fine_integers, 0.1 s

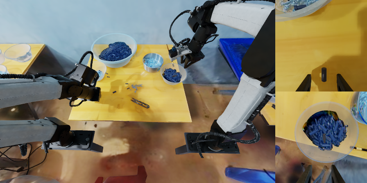R 355 -227 123, -4 13 -99, 97 26 0, 32. L 222 235 16, 39 -3 -92, -7 -100 0, 42. Camera -79 0 551, 52 2 -85, 2 -100 -1
35522,-22711,12253,-18473,-24016,-1212,3214,22195,23456,1649,30628,-1003,6313,4200

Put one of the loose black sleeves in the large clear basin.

34186,-24772,15924,-19261,-23423,-1226,4167,22417,23371,1575,30561,-997,6436,4158
